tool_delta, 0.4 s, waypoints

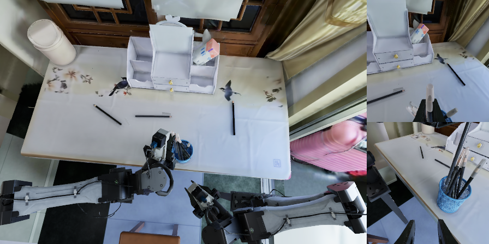R 27 719 -7, -64 42 64, 71 -1 71, 30. L -36 638 147, 44 30 85, 90 -12 -42, 10. Camera 885, 0 95 30, 100 0 0

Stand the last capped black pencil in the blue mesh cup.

R500500500500500500499 L450493506504502499494
